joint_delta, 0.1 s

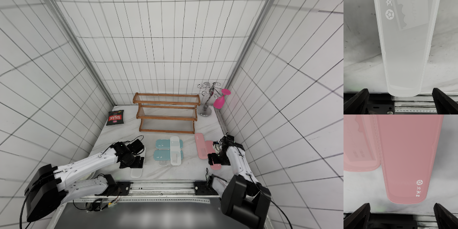R joints -23 67 38 -63 0 -23, 137 -365 59, -4 1 -100, -1 -100 -1, 92. L joints -44 71 41 -61 1 -44, 122 188 63, -3 1 -100, 0 -100 -1, 91. Camera -55 -59 791, 65 0 -76, 0 -100 0

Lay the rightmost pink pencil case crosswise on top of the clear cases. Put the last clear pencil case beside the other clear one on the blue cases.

R493526440612499478501 L502542444615496508501
